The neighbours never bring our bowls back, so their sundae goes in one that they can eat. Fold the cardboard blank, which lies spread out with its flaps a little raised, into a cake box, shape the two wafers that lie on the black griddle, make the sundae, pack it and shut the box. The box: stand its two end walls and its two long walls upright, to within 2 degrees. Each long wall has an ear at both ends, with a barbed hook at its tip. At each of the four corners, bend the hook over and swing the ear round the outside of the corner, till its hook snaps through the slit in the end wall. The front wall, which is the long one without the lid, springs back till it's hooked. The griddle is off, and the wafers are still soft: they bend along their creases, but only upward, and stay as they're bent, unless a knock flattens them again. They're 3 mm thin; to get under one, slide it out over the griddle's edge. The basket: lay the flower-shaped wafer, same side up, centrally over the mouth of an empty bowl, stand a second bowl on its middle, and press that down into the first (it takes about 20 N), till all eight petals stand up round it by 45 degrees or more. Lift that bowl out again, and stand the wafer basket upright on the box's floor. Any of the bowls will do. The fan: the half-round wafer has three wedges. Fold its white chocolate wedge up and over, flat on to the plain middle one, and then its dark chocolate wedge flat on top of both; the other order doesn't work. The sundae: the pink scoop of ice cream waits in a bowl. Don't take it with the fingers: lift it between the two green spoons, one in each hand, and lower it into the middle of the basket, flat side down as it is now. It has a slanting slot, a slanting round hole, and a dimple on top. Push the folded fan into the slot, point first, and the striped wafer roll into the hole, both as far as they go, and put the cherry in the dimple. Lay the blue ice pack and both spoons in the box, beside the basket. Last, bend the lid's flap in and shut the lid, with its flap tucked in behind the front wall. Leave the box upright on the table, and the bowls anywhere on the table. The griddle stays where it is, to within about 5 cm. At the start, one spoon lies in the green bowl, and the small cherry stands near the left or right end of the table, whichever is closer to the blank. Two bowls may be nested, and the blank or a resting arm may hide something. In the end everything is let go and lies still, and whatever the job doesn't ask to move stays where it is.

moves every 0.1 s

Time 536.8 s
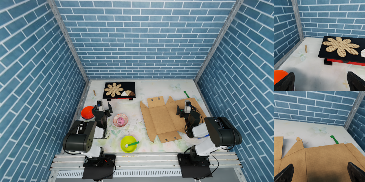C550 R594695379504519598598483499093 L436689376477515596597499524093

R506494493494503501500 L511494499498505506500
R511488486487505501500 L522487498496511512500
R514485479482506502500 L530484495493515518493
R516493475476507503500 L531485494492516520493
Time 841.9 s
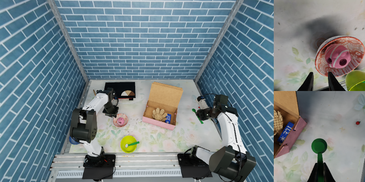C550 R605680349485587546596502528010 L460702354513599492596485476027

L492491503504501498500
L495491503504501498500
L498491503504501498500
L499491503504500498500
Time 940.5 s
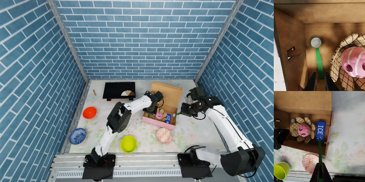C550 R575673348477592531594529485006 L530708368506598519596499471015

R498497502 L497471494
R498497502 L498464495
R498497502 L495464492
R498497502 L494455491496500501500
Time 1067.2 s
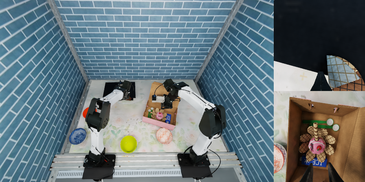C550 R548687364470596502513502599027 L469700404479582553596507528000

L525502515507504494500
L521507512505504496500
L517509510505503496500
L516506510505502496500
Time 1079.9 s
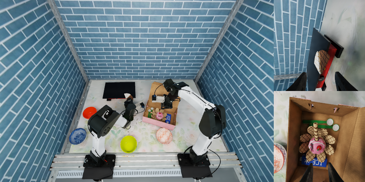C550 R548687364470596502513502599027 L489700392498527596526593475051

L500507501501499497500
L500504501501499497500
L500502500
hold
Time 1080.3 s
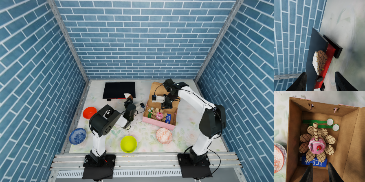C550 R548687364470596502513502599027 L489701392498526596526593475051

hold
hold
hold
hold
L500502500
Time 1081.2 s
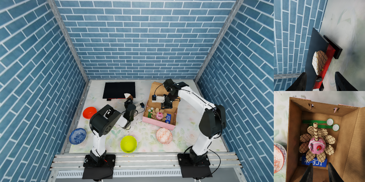C550 R548687364470596502513502599027 L489701392499526597529593476051

L497501506
L495502512500500502500
L495503517
L498501520
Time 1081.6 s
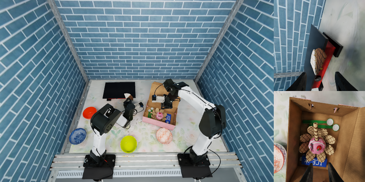C550 R548687364470596502513502599027 L487704395496527596528593475051

L503497515
L505495509502503500500
L505496509501502501500
L504497513
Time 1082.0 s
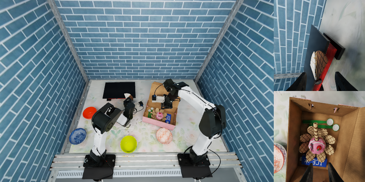C550 R548687364470596502513502599027 L487704397496526596528593476051

L503497518
L502498519
L502498514499502502500
L503500508498503503500
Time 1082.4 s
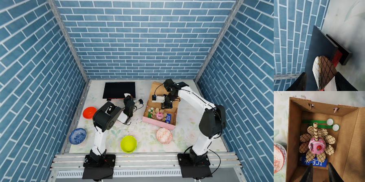C550 R548687364470596502513502599027 L487703402496525597530593478051

L505501502498503502500
L507500500499503501500
L505494502500502501483
L503490504500502501483
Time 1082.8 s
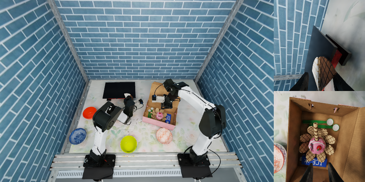C550 R548687364470596502513502599027 L487703402496525597529593477039

L503488504500502501474
L503486504501502501482
L503484504501502501481
L503483504502502501489
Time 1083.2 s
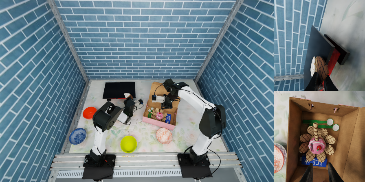C550 R548687364470596502513502599027 L487704401496527596528593476012

L503482504502502500489
L503483504502502500495
L503487503
L503487503
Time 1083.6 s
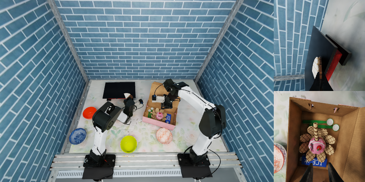C550 R548687364470596502513502599027 L487703402496526597528593476002

L503486503
L503486503
L503486503
L502484504496502494499
L501482504490502488499
L501482505486502482499
L501484504484501478499
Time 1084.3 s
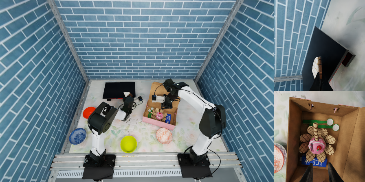C550 R548687364470596502513502599027 L486698403500533595538587470002

L501492501481501477499
L501499498478502478499
L501500496478502478499
L501498496478502478499
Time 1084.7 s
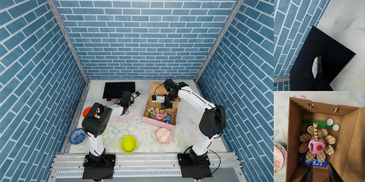C550 R548687364470596502513502599027 L485697405508548587555571456002

L501495496479501477499
L501494496479500477499
L500497495479499476499
L500499494479498477499
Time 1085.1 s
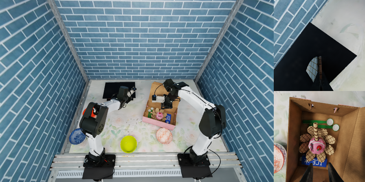C550 R548687364470596502513502599027 L484696406518560578570548447002

L500502493479498476499
L500504494478498476499
L500504494479499476499
L501506494479499476499
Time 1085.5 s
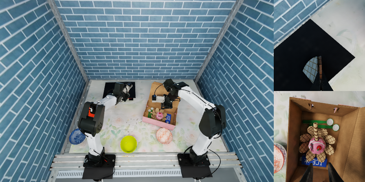C550 R548687364470596502513502599027 L481694407529567569580522445002

L501509493478499476499
L502511493478499476499
L502509494479499475499
L502507494480499475499
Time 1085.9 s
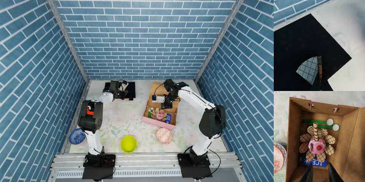C550 R548687364470596502513502599027 L479695407542569559584494447002

L502506494480500474499
L502505494481500474499
L502504494482500473499
L502504493482499473499
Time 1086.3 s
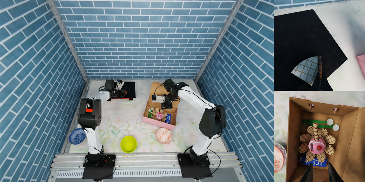C550 R548687364470596502513502599027 L476696408556566550582466453002

L503502495483500473499
L503500497485500472499
L505501497485500472499
L507502495485500472499
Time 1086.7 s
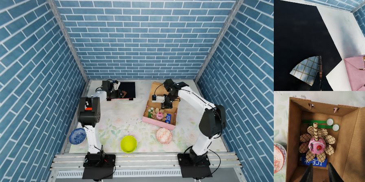C550 R548687364470596502513502599027 L474698408569557544572441464002

L508500496490502480499
L509499495494503487499
L508498495497503492499
L506499496498503494499
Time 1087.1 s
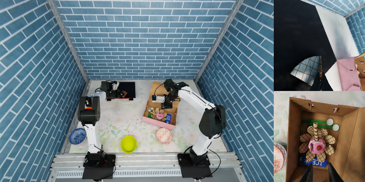C550 R548687364470596502513502599027 L475697408575551542565431468002

L505501496498503496499
L504502496498503497499
L504502496499503497499
L504502496499503497499
L503503496499503497499
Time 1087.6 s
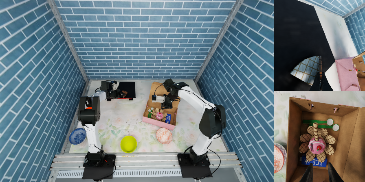C550 R548687364470596502513502599027 L476697408576550542564430468002

L503503496499502498499
L503503496498502498499
L503504496498502498499
L503504496498502498499
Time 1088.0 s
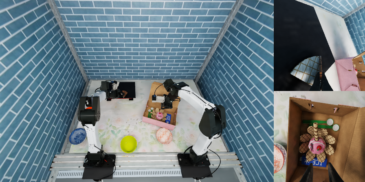C550 R548687364470596502513502599027 L476697408576550542564430468002

L503504496498503498499
L503504496498503498499
L503504496498503498499
L503504496498503498499
L503504496498503498499
L503503496499502498499
L502501498
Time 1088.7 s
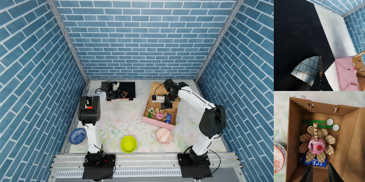C550 R548687364470596502513502599027 L476698407577550540562428468002

hold
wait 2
L501495496502501500499
L502491492
L502491489
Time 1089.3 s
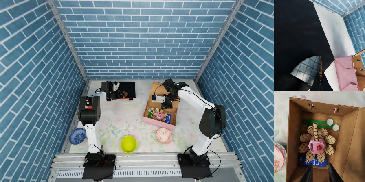C550 R548687364470596502513502599027 L477698407578549539562428468002

L502490487503501500499
L502488490503500501499
L502488493503500501499
L501488496503500501514
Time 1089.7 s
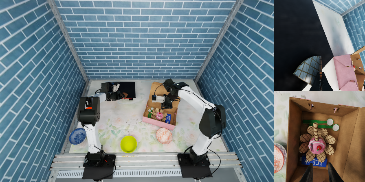C550 R548687364470596502513502599027 L477699404578549538561427468003

L501488497503500501513
L501488497503500501510
L501488497503500501500
L501488497504500501500
